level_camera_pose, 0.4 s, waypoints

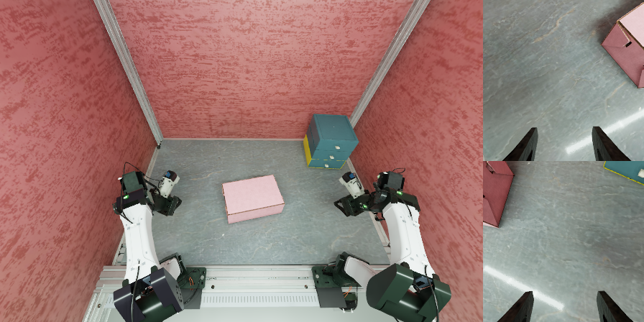R 416 695 369, -25 84 48, 90 2 43, 58. L -255 686 364, 24 82 53, 91 -1 -40, 55. Camera 869, 1 77 64, 100 -2 0
R604674342475584548590502543058 L436671341524582553591499460055

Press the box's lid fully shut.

R605672343476582551590500543059 L436672341524582553591499460056
